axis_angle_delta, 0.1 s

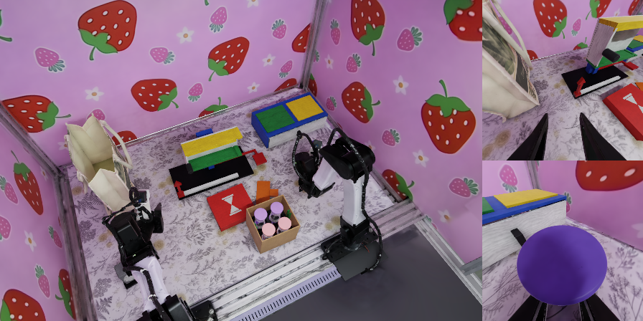R 362 -387 27, 66 -67 -34, -71 -70 -1, 35. L 345 267 162, 81 -39 -42, -43 -90 1, 45. Camera -185 196 1096, 50 -24 -83, -43 -90 -1

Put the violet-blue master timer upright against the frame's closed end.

right position: -0.3 1.0 1.3; rotation: 0.21 0.82 0.53 4.5; gripper: 2.4
left gripper: 4.6
